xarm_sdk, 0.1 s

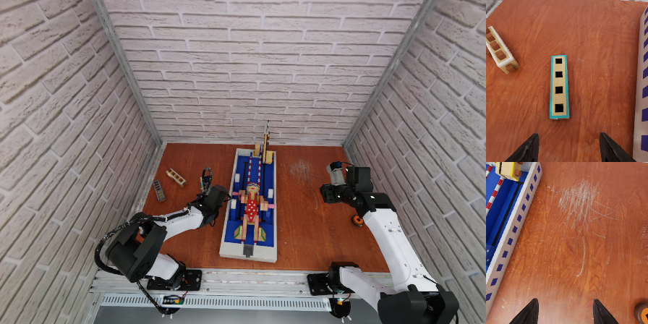R 296 -286 212, 63 11 -77, 17 -99 -1, 47. L 333 210 85, 76 22 -62, 25 -97 -4, 57. Camera -118 50 890, 63 1 -78, 2 -100 1
right.set_servo_cartesian([296.1, -285.9, 212.4, -179.6, -39.8, 9.4])
right.set_gripper_position(441)
left.set_servo_cartesian([333.4, 210.4, 85.5, -176.3, -51.9, 11.6])
left.set_gripper_position(527)

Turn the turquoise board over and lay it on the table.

right.set_servo_cartesian([296.1, -285.8, 212.7, -179.7, -39.8, 9.5])
right.set_gripper_position(447)
left.set_servo_cartesian([356.3, 224.8, 70.6, -180.5, -59.0, 15.7])
left.set_gripper_position(525)
